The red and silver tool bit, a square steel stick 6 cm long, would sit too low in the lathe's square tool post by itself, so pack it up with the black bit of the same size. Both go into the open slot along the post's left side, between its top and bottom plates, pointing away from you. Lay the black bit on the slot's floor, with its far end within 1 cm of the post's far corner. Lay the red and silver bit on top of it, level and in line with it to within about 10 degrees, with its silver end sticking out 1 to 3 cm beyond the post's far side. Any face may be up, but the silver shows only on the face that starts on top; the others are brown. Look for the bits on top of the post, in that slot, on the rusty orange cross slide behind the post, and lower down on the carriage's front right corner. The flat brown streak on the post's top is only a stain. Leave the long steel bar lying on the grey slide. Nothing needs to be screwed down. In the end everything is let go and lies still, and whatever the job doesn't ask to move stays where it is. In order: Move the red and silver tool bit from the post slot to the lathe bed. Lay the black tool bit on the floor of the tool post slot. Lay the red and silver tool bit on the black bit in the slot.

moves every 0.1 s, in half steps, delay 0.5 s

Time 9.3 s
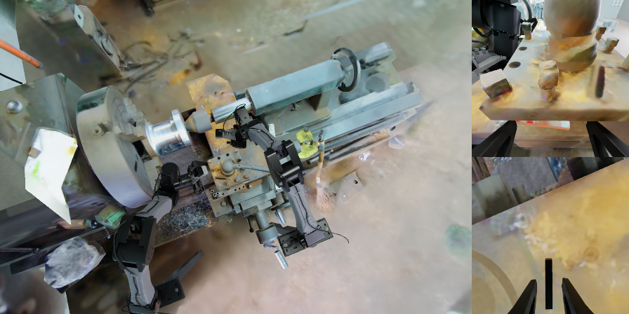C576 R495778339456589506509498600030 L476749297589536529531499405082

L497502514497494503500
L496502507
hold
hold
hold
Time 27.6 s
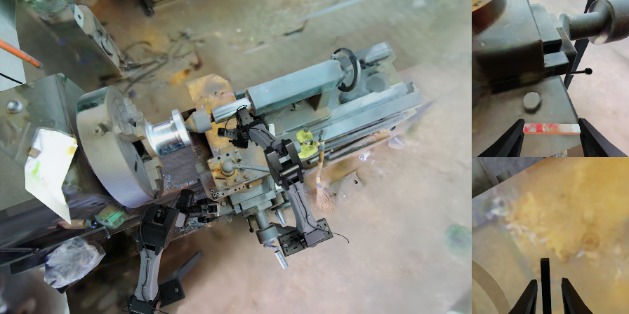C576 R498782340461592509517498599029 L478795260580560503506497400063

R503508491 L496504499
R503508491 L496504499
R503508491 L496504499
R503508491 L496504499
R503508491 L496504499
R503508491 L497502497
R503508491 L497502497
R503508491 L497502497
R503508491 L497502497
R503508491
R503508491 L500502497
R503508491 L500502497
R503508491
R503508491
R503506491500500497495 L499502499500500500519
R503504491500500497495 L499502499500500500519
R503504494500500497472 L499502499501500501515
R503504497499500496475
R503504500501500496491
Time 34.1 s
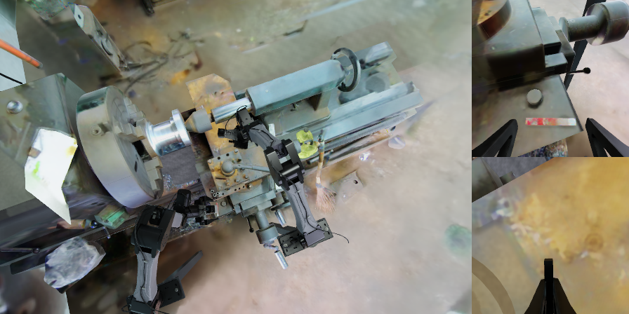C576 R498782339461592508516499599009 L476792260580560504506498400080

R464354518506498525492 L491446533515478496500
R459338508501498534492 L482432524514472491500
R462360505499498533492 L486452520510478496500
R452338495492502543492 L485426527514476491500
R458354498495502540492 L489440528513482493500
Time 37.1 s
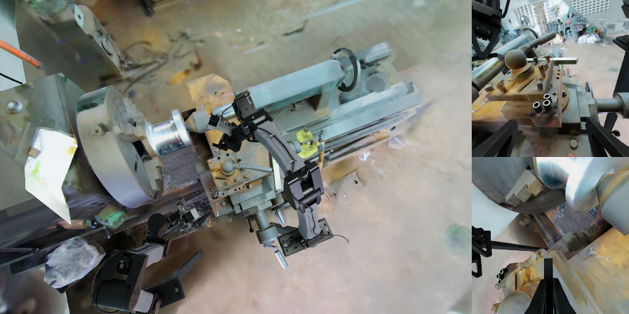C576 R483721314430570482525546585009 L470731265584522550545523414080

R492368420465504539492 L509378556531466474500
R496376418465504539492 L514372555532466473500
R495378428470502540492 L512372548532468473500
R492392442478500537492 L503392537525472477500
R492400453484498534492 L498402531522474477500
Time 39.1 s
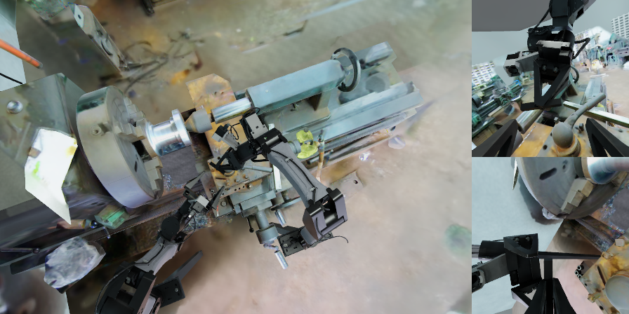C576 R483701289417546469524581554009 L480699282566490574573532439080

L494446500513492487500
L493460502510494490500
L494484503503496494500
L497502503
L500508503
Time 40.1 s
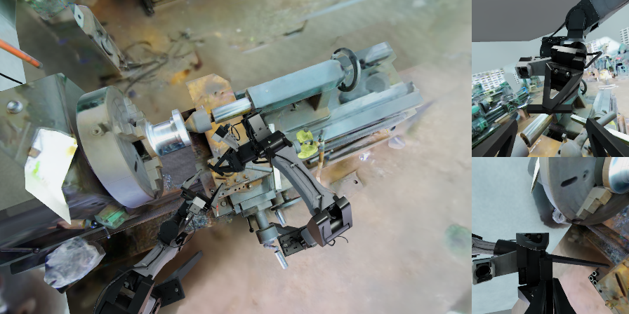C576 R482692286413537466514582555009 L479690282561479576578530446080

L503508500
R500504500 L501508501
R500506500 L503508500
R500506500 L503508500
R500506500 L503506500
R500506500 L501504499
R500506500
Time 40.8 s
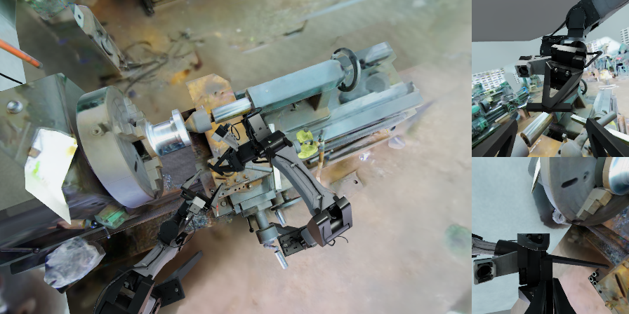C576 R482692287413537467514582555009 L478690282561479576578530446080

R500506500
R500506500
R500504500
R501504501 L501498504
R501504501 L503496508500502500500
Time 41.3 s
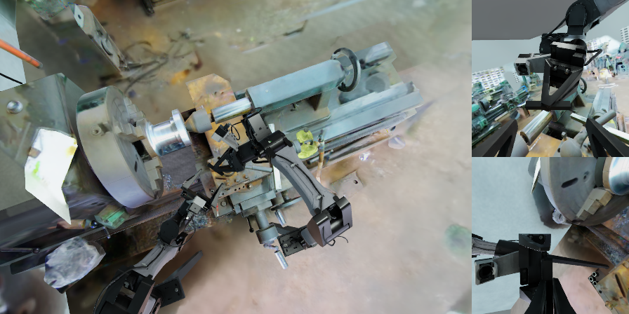C576 R482692287413537467514582555009 L479691283561480577578530445080

L506490517499504499500
L507488521
L507490521497506497500
L507500521496504499500
L509506520496504499500
L510510521
L507514521
L509522522494502503500
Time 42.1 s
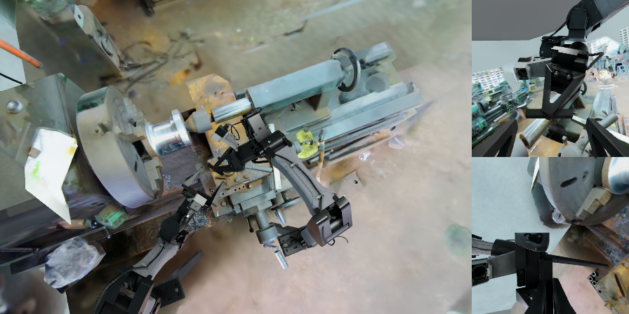C576 R482692287414537467514582555009 L480688284562479576578530445080

L506528520492502503500
L505534518492502503500
L504536515492502503500
L503534514492502503500
L503534514492500503500
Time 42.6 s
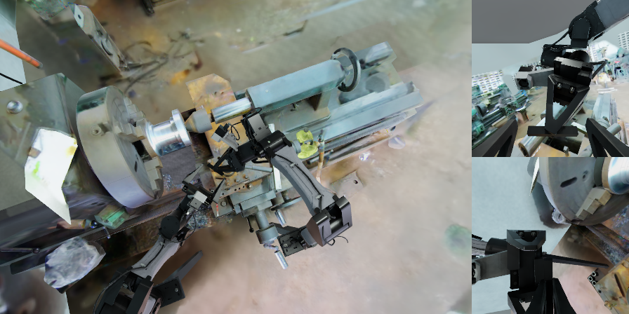C576 R482692287414537467514582555009 L481684286562477575578529444080

L503534514493500504500
L502530513493500504500
L500518508
L500504503
hold
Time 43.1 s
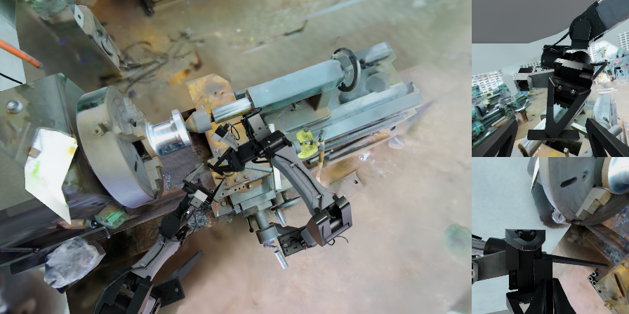C576 R482692287414537467514582555009 L481684287563477575578529444080

hold
hold
hold
L500500500501500499465
L500500500501500499465
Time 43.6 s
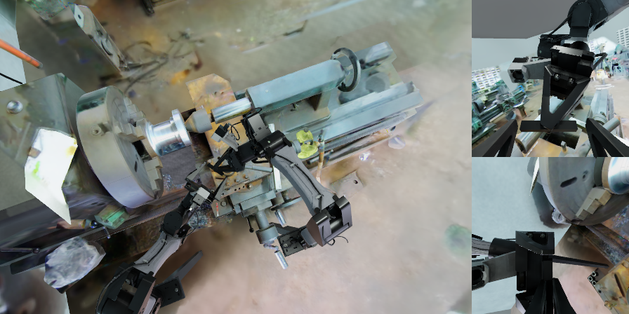C576 R482692287414537467514582555009 L482688288563481575577528442080

L500500500501500499481
L500498500501500499486
L501498499501500499486
L501498499501500499486
hold
hold
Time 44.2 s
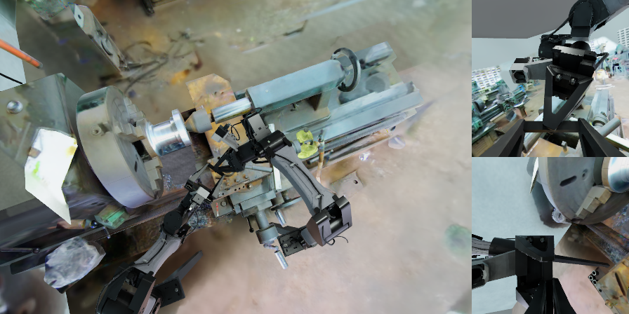C576 R482693286414538466515583554009 L482688288563481575577528443061

hold
hold
hold
hold
hold
hold
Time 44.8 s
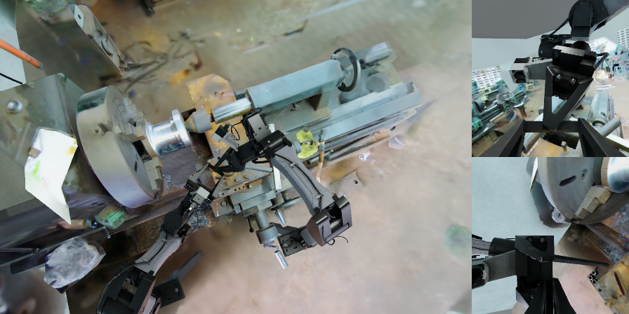C576 R482693287414538466515582554009 L482689288563481575577528443061

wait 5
R499498499500500503519
R499498499500500503519
R499498499500500503515
hold
hold
R503504497
R503504497
R503504497
R510500498
R520496503
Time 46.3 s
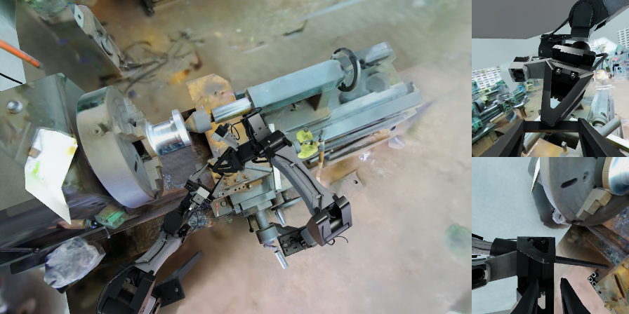C576 R482692287413537467514582555026 L482689288563480575577528443061

R537488505500498497500
R554482508504498496500
R565476499513494493500
R570482485518488490500
R570498456527482484500 L500506503497502503490
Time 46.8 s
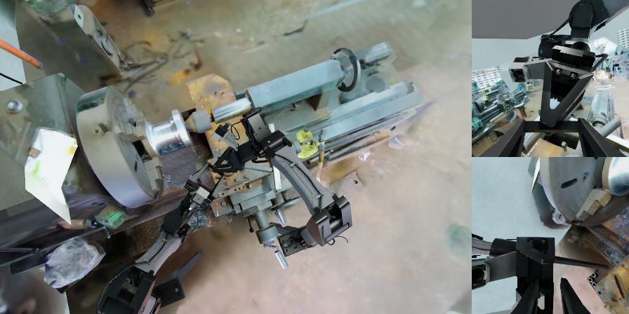C576 R482692287413537467513582555026 L482688288563480575577528443061

R568508438534478480500 L500512506494504506490
R564518423539472477500 L499528513487508513490
R564522411543468475500 L500542520479514519490
R558538409541462475500 L491560530471518527490
R552552411538460475500 L485572533465522530490
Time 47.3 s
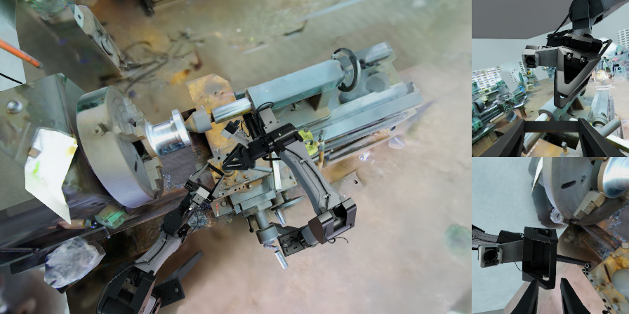C576 R492689288414540468513577562026 L482688288563480575577528443061

R545564413535456475505 L478582526461528532490
R544568417536454477505 L472588517458532532490
R540568424535454478505 L469598509457534530490
R539570432535454481500 L467608502454536528490
R530552454528464485500 L483592492464530520490
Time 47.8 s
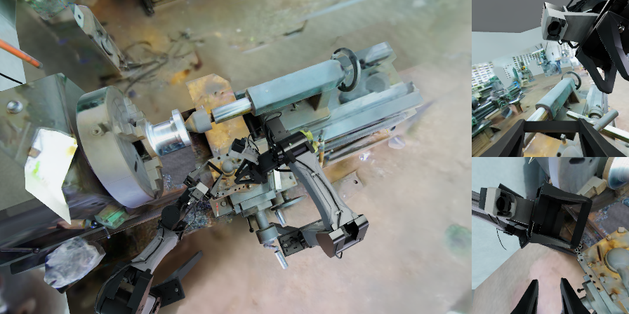C576 R501692276424556467507558581026 L480693292568492572571528436061

R526552464528466488500 L487600487462530516490
R522552469528466491500 L488602486465532513490
R524552467525466491500 L487592490468530510490
R522554469525466491505 L484596490469528509490
R521554473528466491505 L493598485470528508490
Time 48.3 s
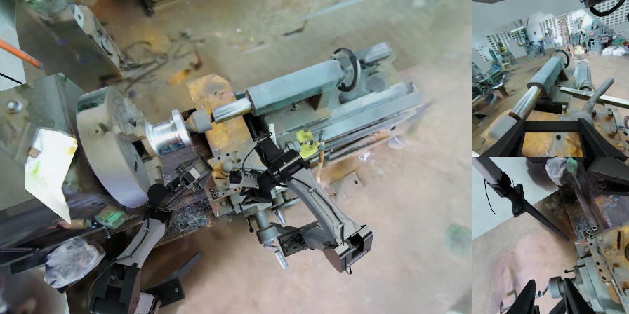C576 R506703262440569459489544589033 L472706298577516562558523422061

R521556473527466490500 L497598483473528505490
R521564470528460491500 L500604480473528505490
R521572470531456491500 L500604480473526502490
R519556480527466493500 L503574480480522500490
R518558484528464494500 L502556477483518500490
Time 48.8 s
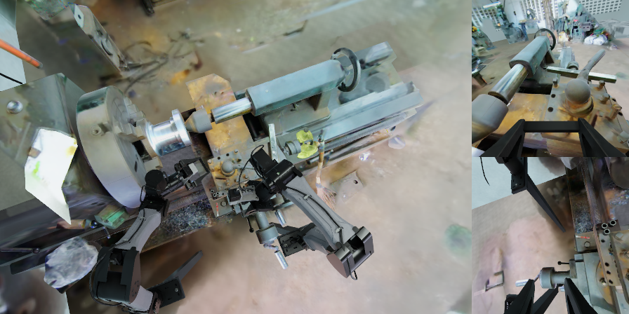C576 R508713256449575458474533591037 L469722299583529548546513412061

R517564486532462495500 L502540477486516500490
R518578479535454492500 L503526483490514499490
R517582480537450491500 L500524483489510497490
R511580491538450492500 L500520480489510497490
R510582498540452494500 L498516482489508497490
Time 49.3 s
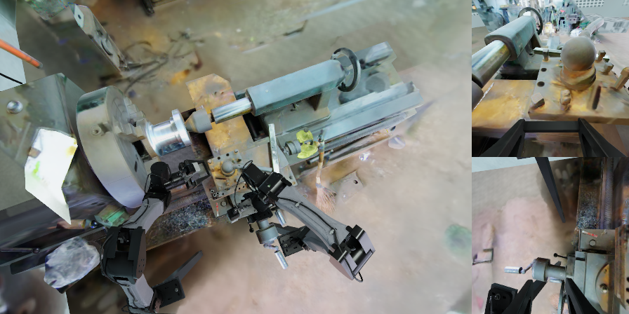C576 R509723250461582458456524587037 L469738299587535536537503407061

R509584503539452491500 L497514483490508499490
R506586506539452488500 L497514483490508499490
R499582513541454489500 L498514484490506499490
R496578518542454491500 L500512489492504500490
R490574524544456489500 L501508490494502500490
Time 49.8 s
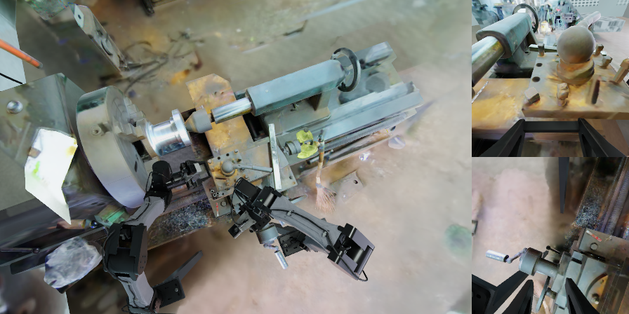C576 R510737245473589463433510573037 L470740299588535533534503406061

R486572529547456489500 L501504496
R478568534548458488500
R472564540549458489500
R461560549551460488500
R446554556554462491500
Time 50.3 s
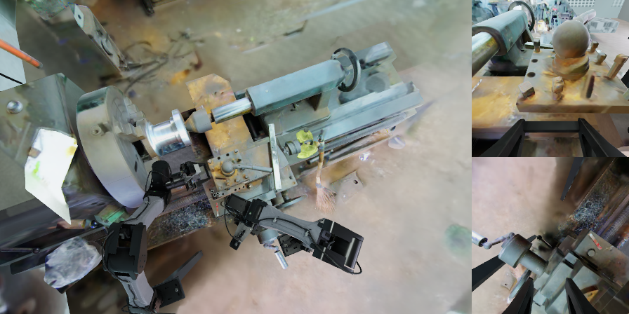C576 R507749243483595475416500555037 L469741297589536530532500405061

R427544563555464492500
R422540566556466493500
R443528556545474494500
R447526557545476491500
R450526557545478488500
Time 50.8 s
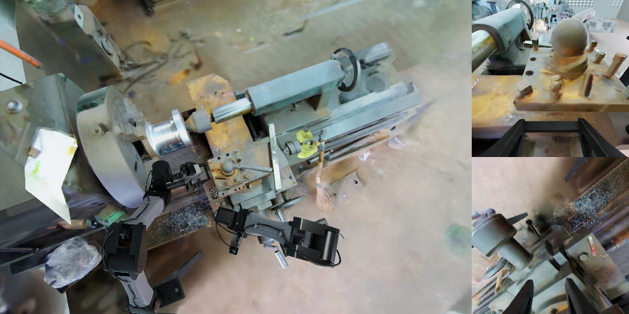C576 R500762246493600496404495529037 L470742297589536529532499405061

R446528556544480487500
R456524552539482488500
R468518547537486488500
R475514543532488487500
R481512537529488487500
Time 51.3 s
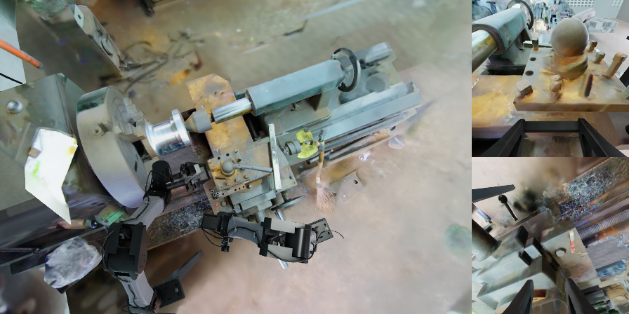C576 R486769253493598516401491512037 L470742297589536529532499405061

R485510533527490487500
R493508530522490488500
R493510527522492488500
R493510527522492488500
R491512527522492488500
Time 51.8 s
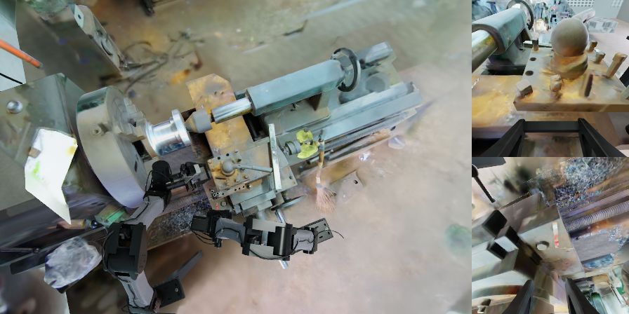C576 R478772257493596528401491505037 L470742297589536529532499405061

R493510527521492487500
R498506525520494488500
R502504521517494488500
R506504520515494490500
R506504517514496488500
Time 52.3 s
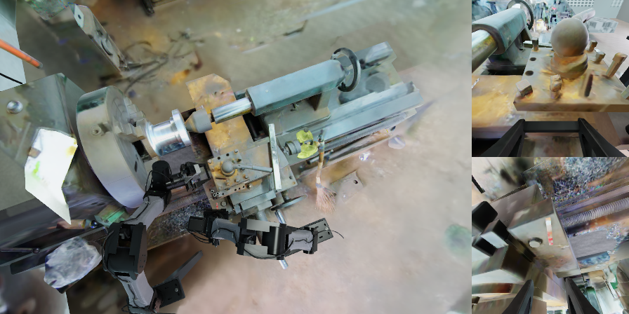C576 R475773259493594534400492502037 L470742297589536529532499405061

R507504518514496488500
R507504518514496488500
R512504514513496490500
R513502510510498490500
R511500505506498491500
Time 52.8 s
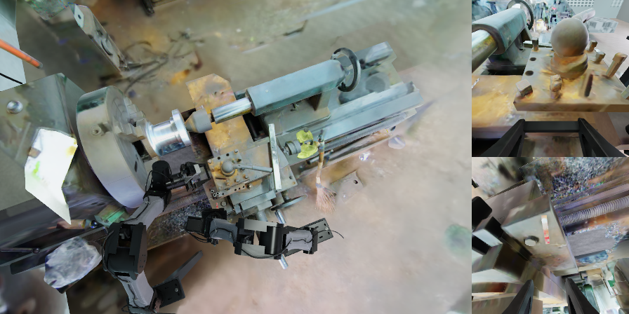C576 R473774260493593536400492500037 L470742297589536529532499405061

R509500503503500494500
R507500501
R506500500
hold
hold
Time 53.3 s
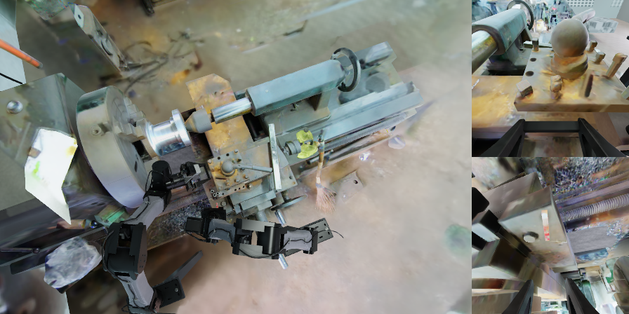C576 R473774262495591541400495498037 L470742297589536529532499405061

hold
hold
R500510497 L501504501
R500520497 L503508503499500499490
R500540494499500501492 L506516508500500497490
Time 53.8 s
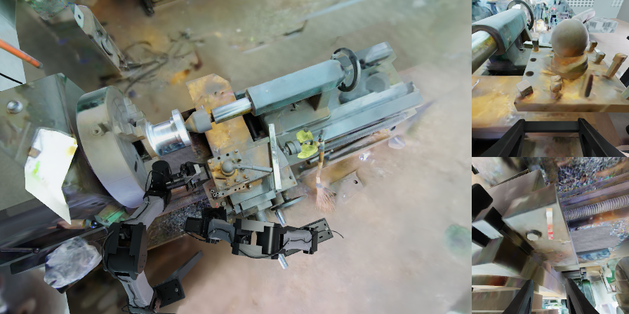C576 R474774262497591542400497498037 L470742297589536529532499405061

R497556492499500501492 L507524513500500494490
R490564493500500506495 L510524515500500494490
R487560493499500507500 L510514518503500494490
R482542496500500511500 L510498521506500494490
R479532499500502511500 L513492521508502494490
R476528499500502511500 L514494520507502496490
R482528499499502510500 L516496515506502497490
R480522497500502511500 L516496512
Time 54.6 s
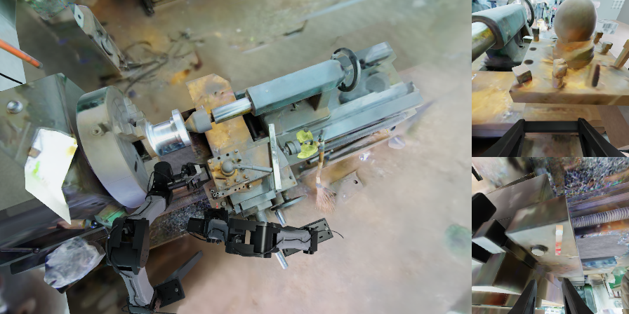C576 R477784261501591541400503497030 L470748297589535529533496406061

R479516499500502511500 L519498512
R479514499500502511500 L520500514
R482512499500502508500 L519500512
R482508499500502508500 L519502512
R482504499499502510500 L517500514
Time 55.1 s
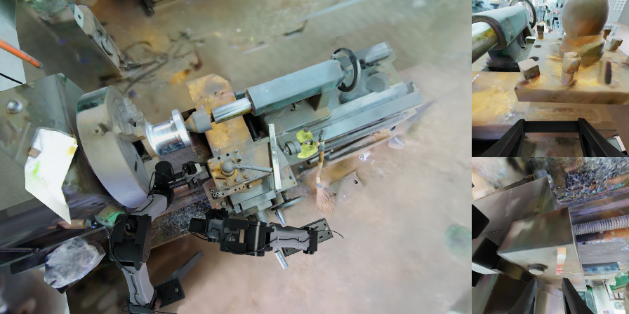C576 R477790261501591542400502497030 L470749299589533531533498406061

R482502499499502510500 L517500517
R484502499500502508500 L519502515
R484502499500502508500 L519500515
R487502499499502507500 L519500515
R490502499 L519500515
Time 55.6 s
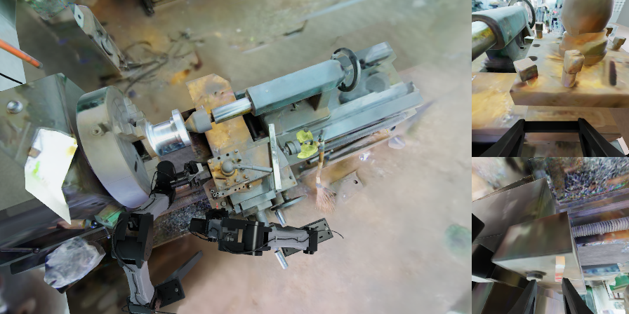C576 R476792261500591542400501497030 L471750300590533530532498405061

R496502499 L517500517
L519500515
L519500515
L519500515
L519500515
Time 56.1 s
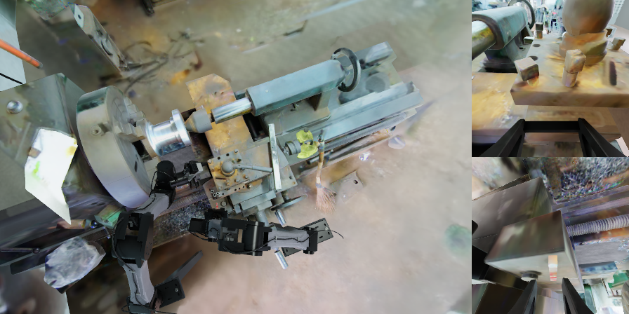C576 R475792261498591542400499497030 L471750300590532529532497405061

L519500515
L517500517
L517500517
L519500515
L517500517
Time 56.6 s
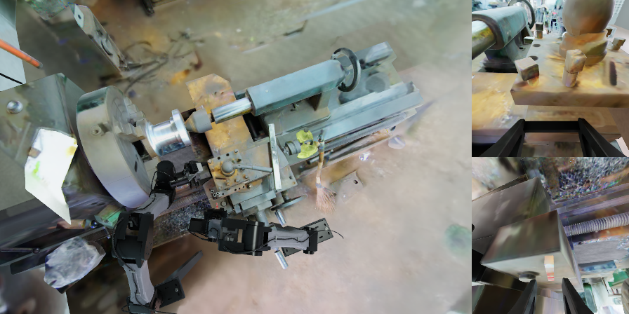C576 R474792261497591542400497498030 L471750300590532529532496405061

R501502501 L514500514
R500502503 L511498511
R500506503 L507496507
R497510506 L501494504
R496512504 L500492503
R494512503 L501490501
R493510502 L501488501
R492508503 L501488501
R492508503 L503488503
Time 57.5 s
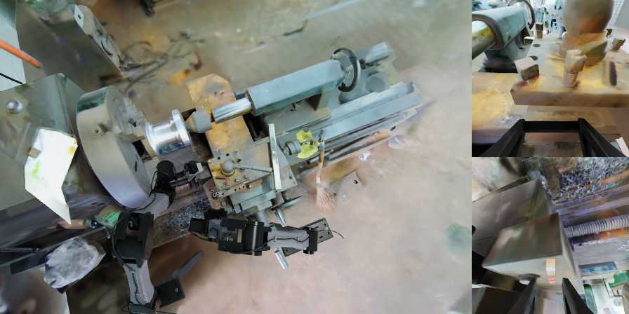C576 R475793261497591541400498498030 L471750300590532529532496405061

R493508502 L503488503
R496508501 L506488506
R496508501 L509488508
R499508501 L510488510
R499508501 L514488511
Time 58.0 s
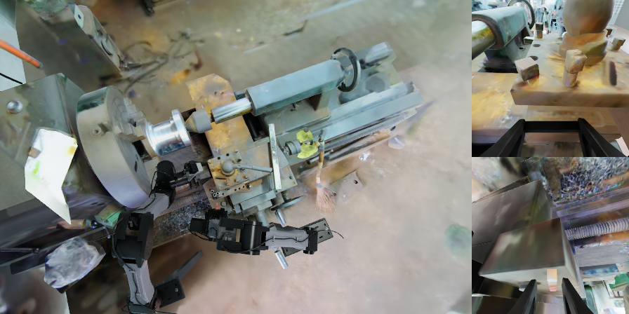C576 R475795261498591541400498498030 L471750300590532529532496405061

R499508501 L516488512
R499508501 L517488514
R499508501 L517488514
R500508500 L517488514
R500508500 L516488512
R501508499 L516488512
R503508500 L516488512
R506506500 L516488512
R506506500 L516488512
R506506500 L516488512
R506506500 L516488512
R506506500 L517488511
R506506500 L516490510
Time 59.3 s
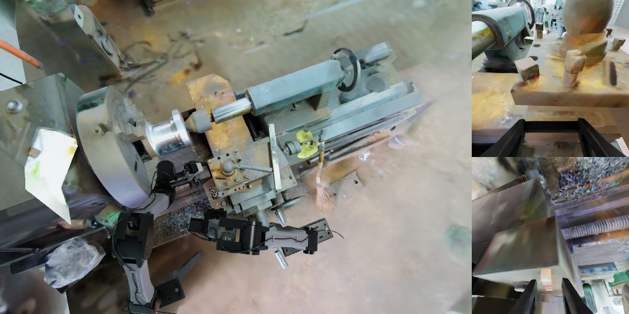C576 R474795262497591542400497498030 L471750301590532529532497405061

R506506500 L516490510
R506506500 L516490510
R506506500 L516490510
R506506500 L516490510
R506506500 L511494503
R506506500 L496498501
R506506500 L486500503
R506506500 L487500502
R506506500 L492498500
R506506500 L492500500
R506506500 L493500499
R506506500 L496500499
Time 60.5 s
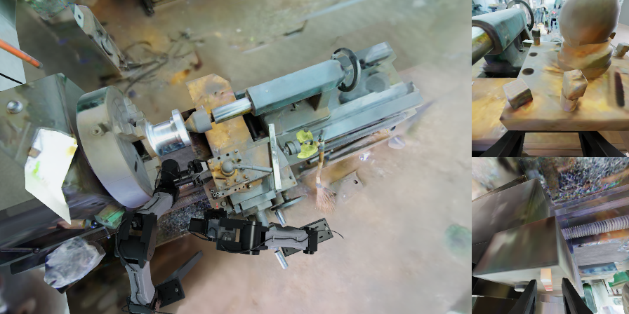C576 R474795262497591542400497498030 L476749301590533530531500405061

R506506500
R506506500 L501500496
R506506500 L501500496
R506504500501498499494 L501500496
R506504500501498499494 L503502497
R507504498500498497473 L501504499
R510504498500498497476 L500508500
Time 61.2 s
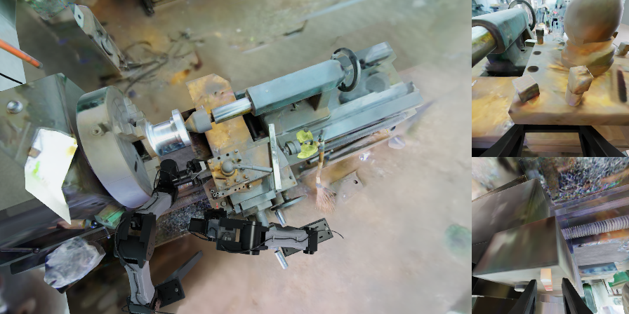C576 R474795262497591542400497498030 L474749302589533530532500405061

R516504498498498493492 L500510500
R517504497498498493493 L500512500
R517504497498498493493 L499514499
R517502497498500493493 L499512499
R517502497498500493493 L499514499
R516502498500500494493 L499514499
